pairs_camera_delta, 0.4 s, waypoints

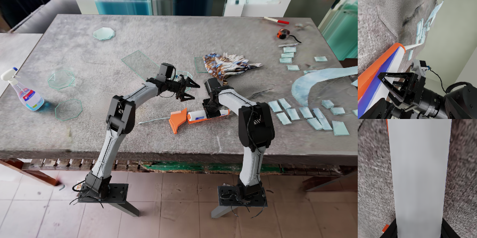R 156 -28 1021, -11 33 94, 25 92 -29, 43. L 84 -139 978, 95 22 20, 30 -68 -67, 74. Camera 894, 0 -54 -84

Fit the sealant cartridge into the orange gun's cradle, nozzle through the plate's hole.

R: position x=+0 y=+5 z=+7 rotation rx=+1.1 ry=+3.6 rz=-1.0 grip=-15 | L: position x=+0 y=+0 z=+0 rotation rx=+0.0 ry=-0.1 rz=+0.0 grip=+1
